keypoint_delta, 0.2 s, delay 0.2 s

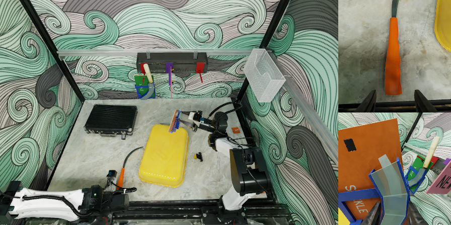R 60 638 510, -94 -6 34, 33 -47 82, 34. L -254 857 216, 1 87 49, 100 0 -2, 51. Camera 908, 0 77 64, 100 0 0

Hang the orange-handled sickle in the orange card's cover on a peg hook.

R500500500511484528489516472 L495525513505501500496501501
